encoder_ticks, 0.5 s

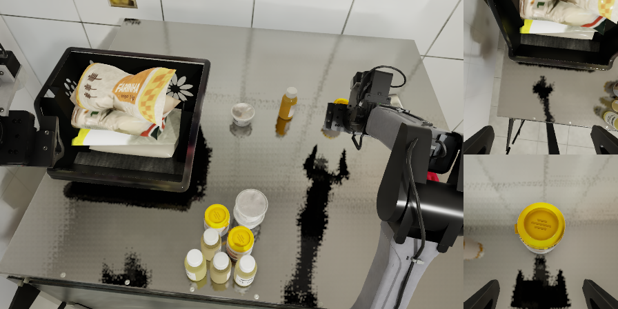R joints -12 123 88 -13 -1 -2, 548 -347 71, 65 -13 -75, -19 -98 1, 81. L joints 13 76 98 -85 6 12, 269 277 308, 44 1 -90, 0 -100 -1, 92. Camera -18 -3 702, 58 -5 -81, -2 -100 5
1907,3445,3047,1904,2041,2025,81,2196,2918,3160,1078,2112,2180,92

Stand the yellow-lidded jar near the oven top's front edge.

1907,3463,3074,1914,2048,2035,82,2196,2918,3160,1078,2112,2180,92
